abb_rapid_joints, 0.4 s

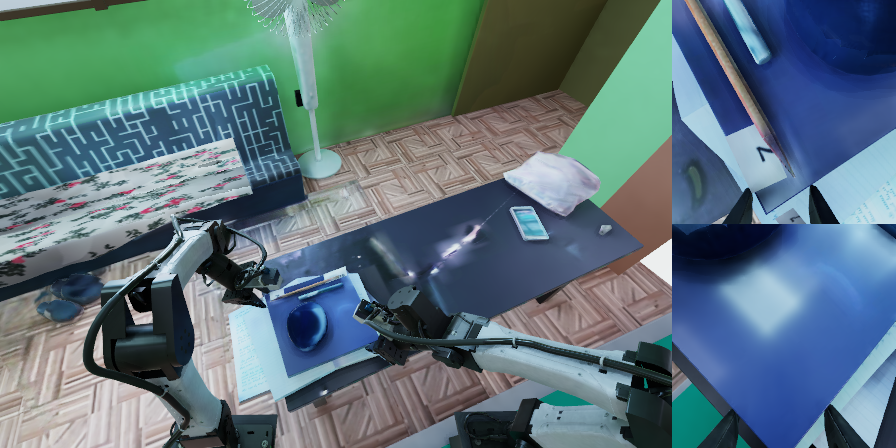R joints 51 80 41 -14 -9 -10, 197 -21 73, 25 56 -79, 90 -43 -2, 53. L joints 6 107 76 -72 32 108, 296 249 80, -14 -53 -84, -98 17 5, 34. Camera -40 50 802, 62 2 -79, -1 -100 -3
T_ROB_R: MoveAbsJ [51.1,80.4,41.2,-14.1,-8.8,-9.9], vmax, fine, tool0;
T_ROB_R: g_MoveTo 53.3;
T_ROB_L: MoveAbsJ [5.7,106.6,75.8,-72.3,31.6,108.2], vmax, fine, tool0;
T_ROB_L: g_MoveTo 33.7;

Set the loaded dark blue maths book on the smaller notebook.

T_ROB_R: MoveAbsJ [52.6,80.6,44.1,-11.8,-7.2,-8.9], vmax, fine, tool0;
T_ROB_R: g_MoveTo 48.8;
T_ROB_L: MoveAbsJ [7.1,104.1,73.5,-75.2,37.2,110.9], vmax, fine, tool0;
T_ROB_L: g_MoveTo 30.2;
